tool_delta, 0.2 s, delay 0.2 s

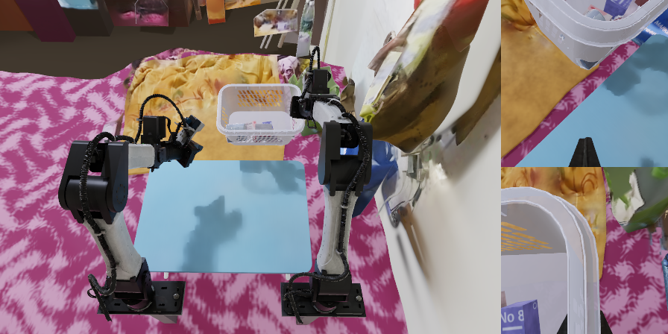R 172 764 740, -13 74 66, 99 17 1, 15. L -159 788 592, 58 60 54, 69 -2 -72, 0. Camera 952, 1 83 55, 100 -1 0

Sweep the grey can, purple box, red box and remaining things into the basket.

R450503469497492501485 L500500500500500500500
